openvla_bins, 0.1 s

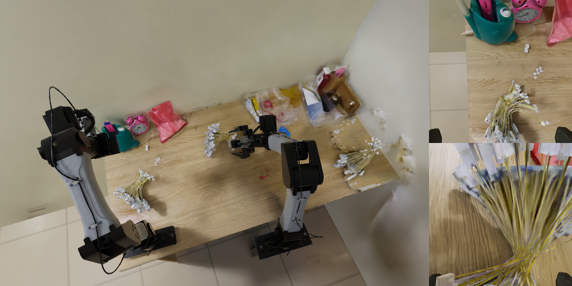R 81 -2 1067, -80 6 59, -12 -99 -6, 92. L -363 17 770, -10 4 99, 96 -25 11, 92. Camera 992, 0 -46 -89

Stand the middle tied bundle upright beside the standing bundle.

128 128 128 128 128 128 255 128 128 128 128 128 128 255
